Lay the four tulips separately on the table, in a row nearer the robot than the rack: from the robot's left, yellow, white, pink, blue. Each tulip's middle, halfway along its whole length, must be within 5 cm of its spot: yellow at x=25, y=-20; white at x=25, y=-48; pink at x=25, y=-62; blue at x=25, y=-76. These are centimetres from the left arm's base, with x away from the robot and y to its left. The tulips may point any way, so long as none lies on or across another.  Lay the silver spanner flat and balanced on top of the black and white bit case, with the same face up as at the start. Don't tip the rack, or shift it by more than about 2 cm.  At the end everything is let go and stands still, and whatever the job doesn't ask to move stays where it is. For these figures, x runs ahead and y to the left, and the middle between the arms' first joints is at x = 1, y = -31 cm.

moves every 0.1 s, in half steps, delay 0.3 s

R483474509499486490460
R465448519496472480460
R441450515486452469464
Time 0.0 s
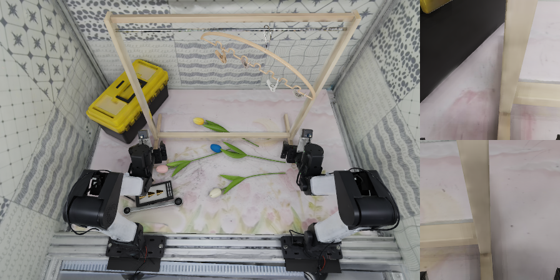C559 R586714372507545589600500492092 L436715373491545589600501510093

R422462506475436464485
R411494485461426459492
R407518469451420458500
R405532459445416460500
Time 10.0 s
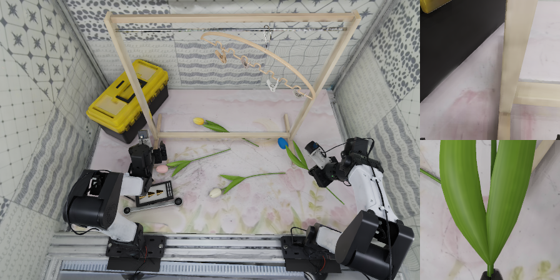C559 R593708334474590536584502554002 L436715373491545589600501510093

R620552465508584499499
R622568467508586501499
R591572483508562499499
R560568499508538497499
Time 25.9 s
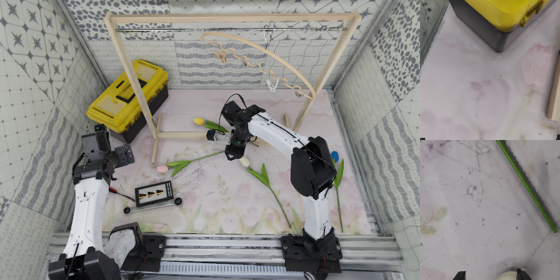C559 R515711357478597494521511597037 L412689346480579558595501531093

R418538506510448521500 L517528459477504490500
R445548490503468512500 L512518473485502493500
R469534488501484508500 L507512481492502495500
R480514498501492510500 L507510485492502497500
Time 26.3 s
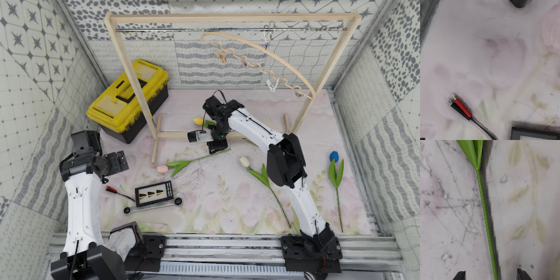C559 R496716365468594491480502598037 L410691336484590540593501536093

R486502503501494510500 L505508486494502496500
R488496505503496510500 L505508486494502496500
R488496505501496508500 L505508488494502496500
R490496505501496508500 L505508488494502496500
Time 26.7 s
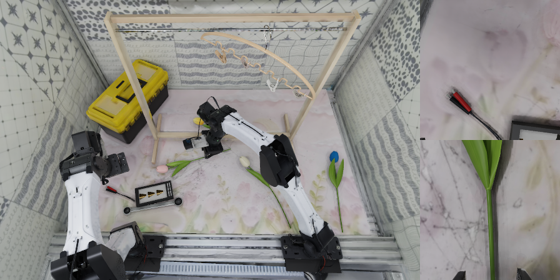C559 R492721363468594488472503596037 L411692335485591538593501536093

R490494505501496508500 L505508488494502496500
R490494505501496508500 L505508488494502496500
R490494505501498508500 L505508488494502496500
R490494505501498508500 L505508488494502496500
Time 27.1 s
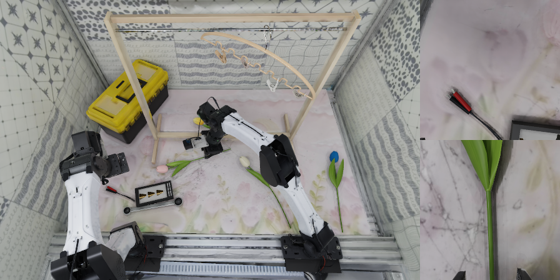C559 R492722363468594488471502596037 L411692334485591538593501535093

R490494507501498508500 L505508488494500496500
R492496507502498506500 L503506492
R492496507502498506500 L502504496
R492496507502498506500 L502502498
R492496507
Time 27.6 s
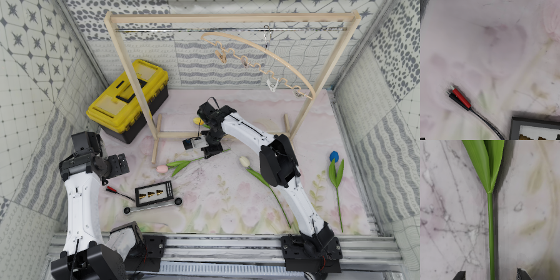C559 R492722363467593487470502595037 L411692333486592536594501535093

R494496506
R494496506
R482504499
R471512492
R467520490
R469530488500496504500
R477538492
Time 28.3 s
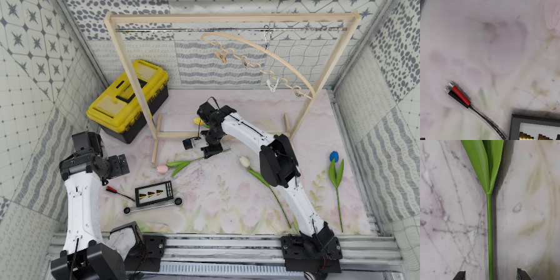C559 R491722363466593488470501595037 L411693333486593535594501535093

R486544497
R490540501
R490536503
R490532503
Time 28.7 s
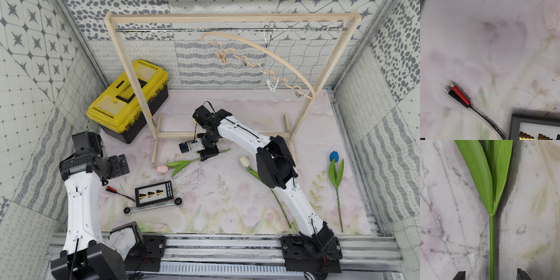C559 R487725361466593488468501595037 L411693333486593535594501535093

R492530501
R494532500
R496536498
R500534496
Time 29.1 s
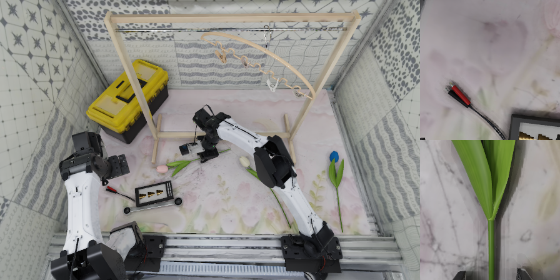C559 R487728362465593488468500595037 L411693333486593535594500535093

R502530496
R502530496498502496462
R504530496498502496462
R502530498500502496483
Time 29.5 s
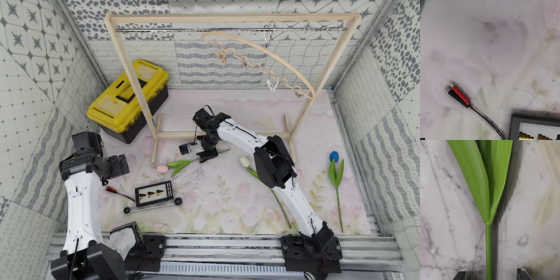C559 R486728362464592488468500595037 L411693333486593535594500535093

R504530498
R506530498
R506530498
R500474504504502500498
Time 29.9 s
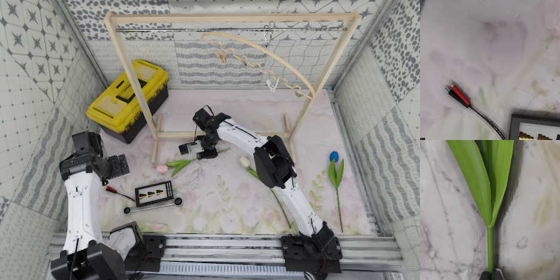C559 R486728362463592488468500595003 L411693333486593535594500535093

R495418510508502503498
R504380502510502505498
R513350493513502507498
R521356484511502507498
R521366484511502507498
R519442485500500498498
R517510485491500491498
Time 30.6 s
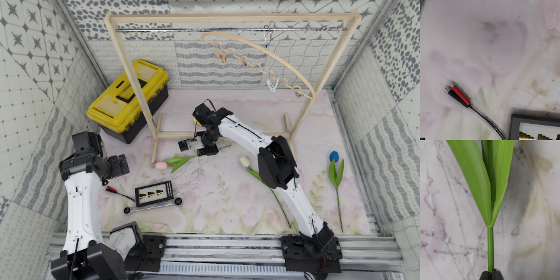C559 R487718361462592489468498595003 L411693333486593535594500535093

R511526489491500491498
R508524495496500494498
R504514500
R502504502
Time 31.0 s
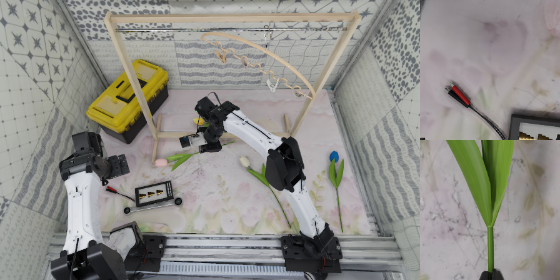C559 R489709359463592489468499595003 L411693333486593535594500535093

hold
hold
R500500504
R500498504
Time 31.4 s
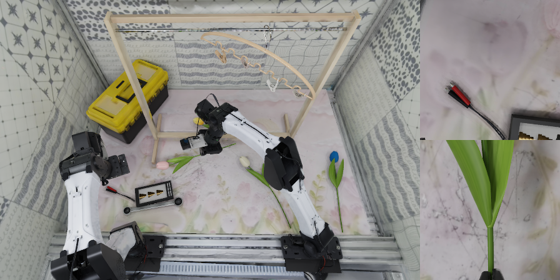C559 R490712358465593487468502595003 L411693333486593535594500535093

R498496504
R498494504
R498494504
R498494504
R498494504
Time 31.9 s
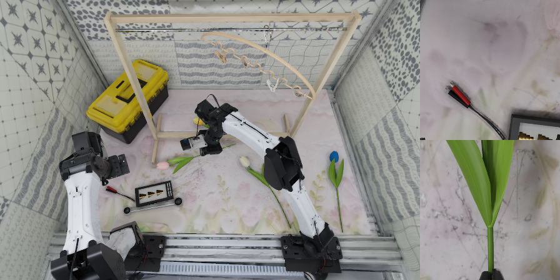C559 R490712358465593487468502595003 L411693333486593535594500535093

R522472498502510500498
R544448493502520500498
R591448477496542494498
R618440475496558494498
R644448475496574494498
R649462481498584494498
R649474477504590496498
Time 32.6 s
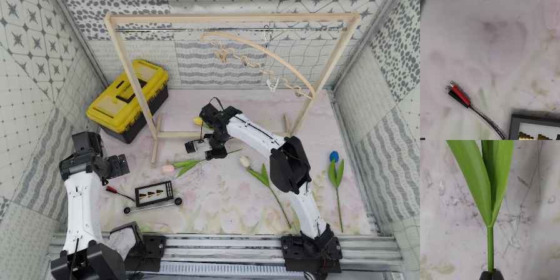C559 R498712352469594485477508597003 L411693333486593535594500535093

R647476477508594497498
R645476479514600501498
R641476485520602502498
R635484488522604502498
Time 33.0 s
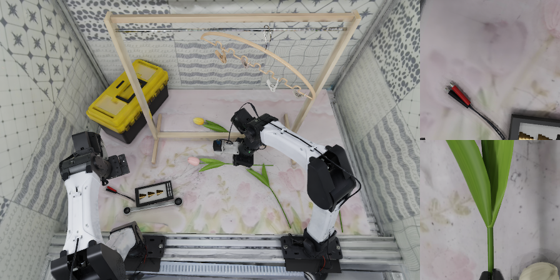C559 R525708344471595492518513598003 L411693333486593535594500535093

R632492490522606502498
R628500492522606502498
R624504492522606502498
R620506495522606502498
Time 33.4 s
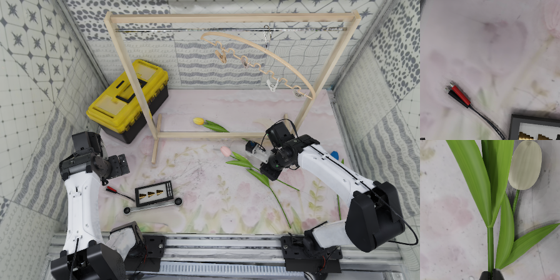C559 R549707336473596512563508578003 L411693333486593535594500535093

R616508495522606500498
R598508500520592500498
R583506504518580501498
R571508507516570503498
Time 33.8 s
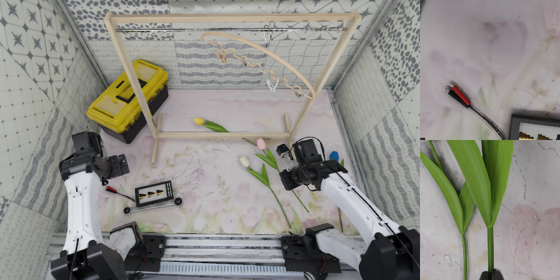C559 R568710330485594530593503536003 L411693333486593535594500535093

R567510507516566501498
R574534500508568497498
R580554494502570494498
R564560499500554494498
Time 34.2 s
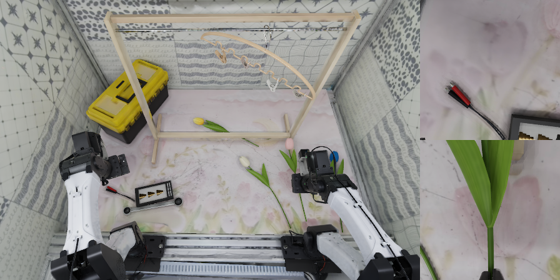C559 R580713328498593537600503498003 L411693333486593535594500535093

R543558507502534494498
R524536520510518493498
R518522527516512495498
R515510517512508495535
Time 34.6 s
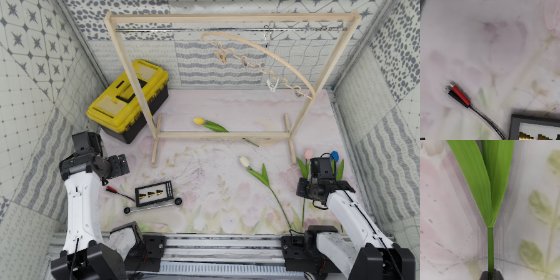C559 R589724323510595530595500470003 L411693333486593535594500535093

R513504509508508495535
R511498509506506496524
R509496509506506498500
R509496507504506498500
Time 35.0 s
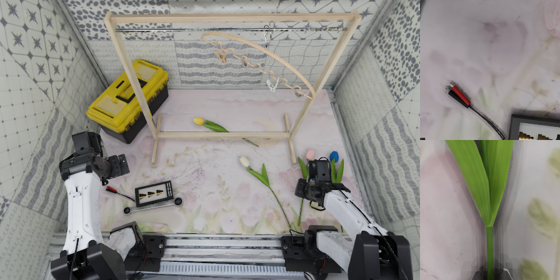C559 R590728325512594533594500466025 L411693333486593535594500535093

R511496507504506498500
R509496507504504498500
R509496507504504498500
R509496507504504498500
R509496507504504498500
R509496507504504498500
R506496506504504498500
R506496506
R504498504
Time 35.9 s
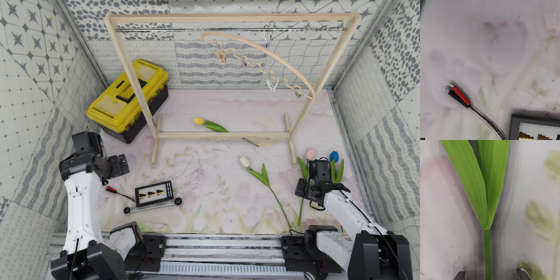C559 R591729326513593533594500465037 L411693333486593535594500535093

R504498504
R504498504
R504498502
R504498502
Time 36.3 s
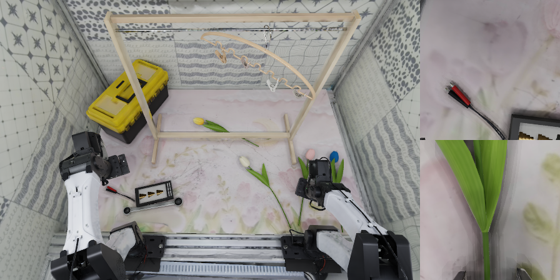C559 R591728326513593534593500464037 L411693333486593535594500535093

R504498502
R504498502
R504498502
R504498502
R504498502
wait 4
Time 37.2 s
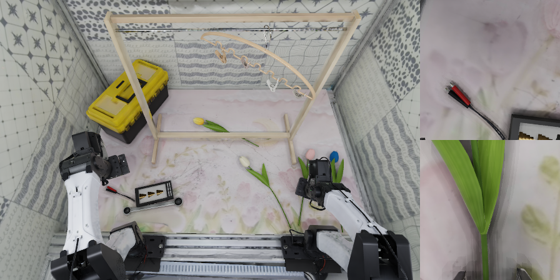C559 R591728326514593534593500464037 L411693333486593535594500535093

R499460508508500499500 L516492521498522504463
R497422514514500499500 L531486544495544510463
R494382494514500499500 L555490562487570515480
R490360473508500499500 L567500567481584519500
R488386443 L573512563478592526500
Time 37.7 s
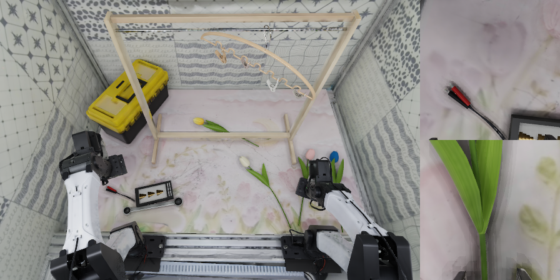C559 R592727326514592535593500463037 L412692334487593535595501531066

R488424423486498501500 L573514561478594530500
R492486424474498502532 L573514563480596532500
R495524436468498500532 L573514567483596533500
R495524460476498500517 L575516568485596535500
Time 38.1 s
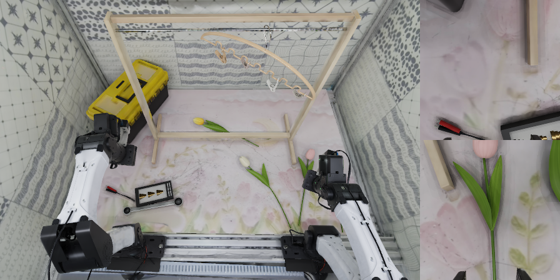C559 R591705326515587547593504463037 L424692346494595532599510488057

R494516478484498501500 L580516570487598537500
R495508486492498501500 L580518574491596537500
R495504490 L580518578493594537500
R495504492 L576520580494588531500
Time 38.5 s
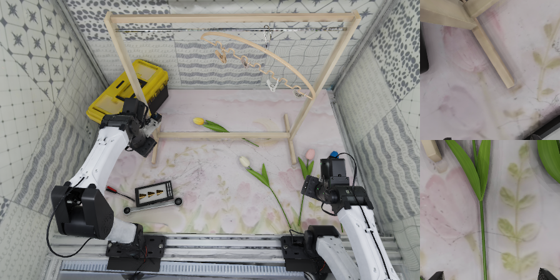C559 R591705319515591538593501462069 L438694359495596527579521442057

R496504494 L575520583496584526500
R496502494 L584526596497584512500
R496504494 L594530607498586502500
R496504494 L601540617501586488500
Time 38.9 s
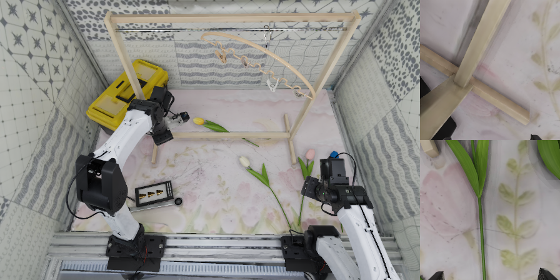C559 R591705318515592537592500462069 L453696373493596528540528413057

R496504494 L609550616500586476500
R496502494 L602562600502576472500
R496502494 L593570589506568469500
R496502494 L562582547498546478500
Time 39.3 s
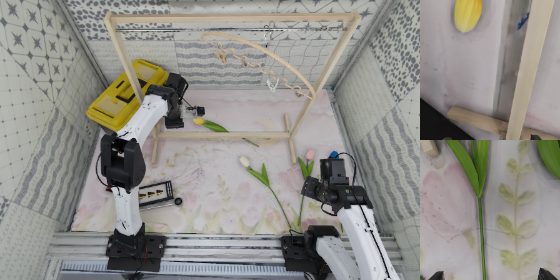C559 R591705318515592537592500462069 L467699392503595531504531405057

R496502494 L538586523495528486500
R496502496 L520562504495516490500
R496502496 L512540499495510492500
R498502498 L508528495496506494500
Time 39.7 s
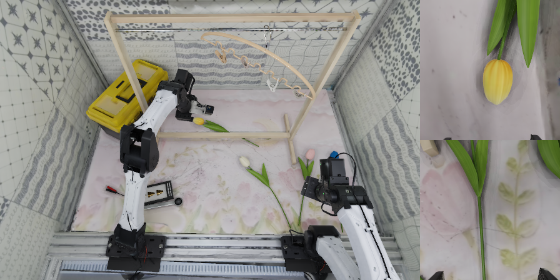C559 R591706318515592537592500462069 L479710405522593528480533408057

L504526494494504496500
L503526492494504496500
L501526492494502496500
L501526492492502497500
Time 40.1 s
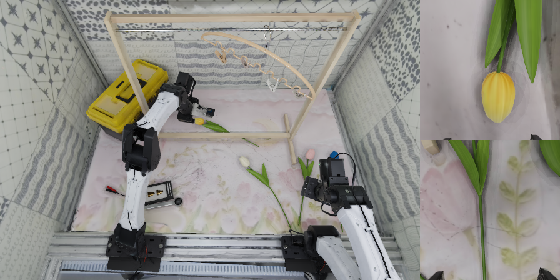C559 R590706318515592536593500462069 L481714406525593528477534409057

L501528490492502497500
L501526490492502497500
L501526490492502497500
L501528490492502497500
L501526490492502497500
L501526490492502497500
L501526490492502497500
L501526490492502497500
L501526490492502497500
L499526490492502499500
L499524492494502498500
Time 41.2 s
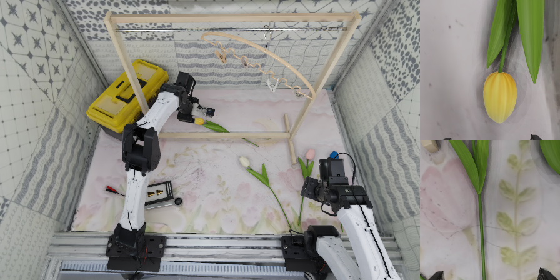C559 R590706318515592536593500462069 L481714407526592528477534409057

L498518494
L500510496
L500504500
hold
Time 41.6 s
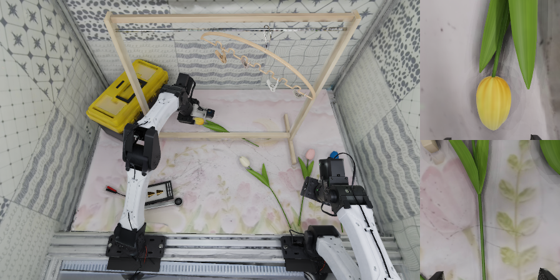C559 R590706318515592536593500462069 L481716406527593526476532408057

hold
L508514501
L518526503
L520542504
L519554507496500500500
L515552507
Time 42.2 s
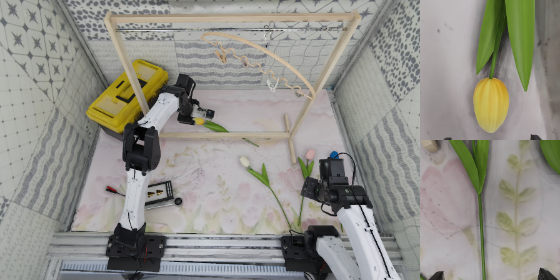C559 R590706318515592536593500462069 L481717406527593526476532408057

L517542509
L517522513504500500500
L519508517508500497500
L517514513
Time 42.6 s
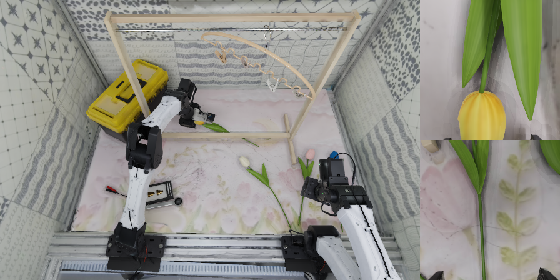C559 R590706318514592536593500463069 L481726406526594523476529407057

L515524507
L512530499
L510538493
L507534491
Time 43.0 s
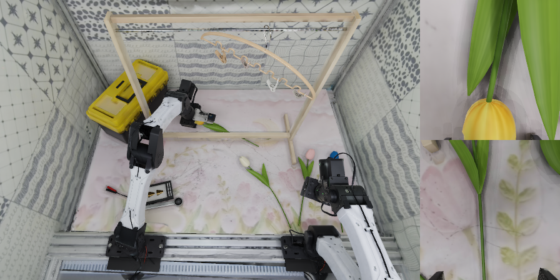C559 R590706318514592536593500463069 L482727409527593526476532408056

L507530487494500502500
L505534488492500505495
L505540490492500505495
L505538490492500505492
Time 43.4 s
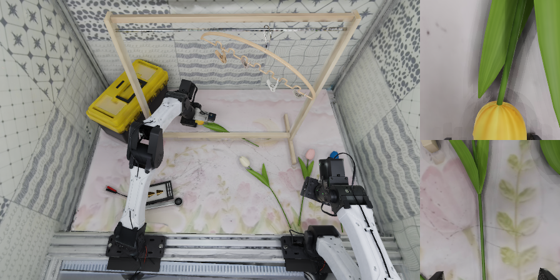C559 R590706318514592536593500463069 L483726410529592528476535409056

L505538490492500505492
L505536490492500505493
L505536492494500504500
L505534492494500504500
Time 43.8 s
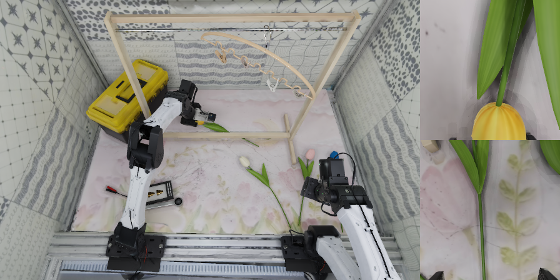C559 R590706318514592536593500463069 L483727410529592528476535409048

L505534492494500504500
L505534492494500504500
L505534492494500504495
L505534492494500504495
L505532492494500504492
L503532490494500504492
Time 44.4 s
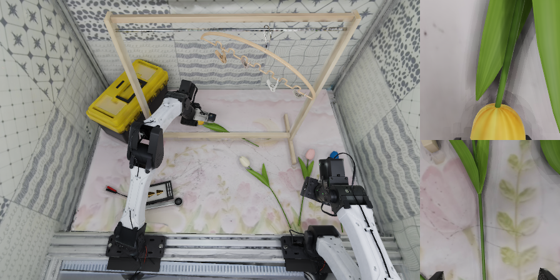C559 R590706318514592536593500463069 L483727410529592527476535409042

L501530488492498505492
L497530488492498505492
L497530486492498505492
L495530484492498505495
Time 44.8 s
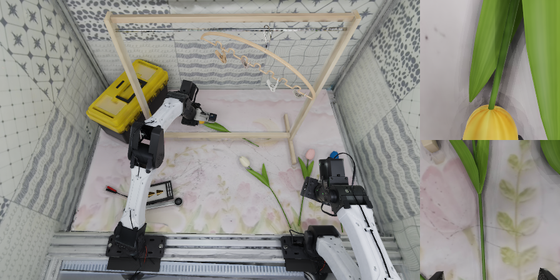C559 R590706318514592536593500463069 L484727410529592528476535410032

L495530484490498505506
L497480492498498502500
L500428502504498500500
L490428507504490500500
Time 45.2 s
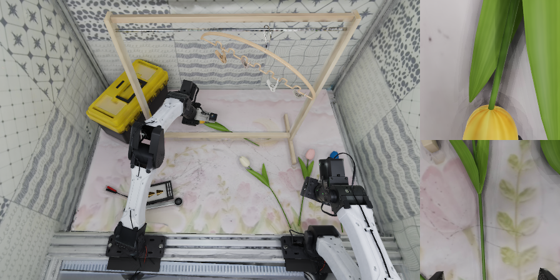C559 R590706318514592536593500463069 L485727411529591529476536410031

L481428513506482500500
L463440519504468500500
L450446522504454498500
L444450532506446498500
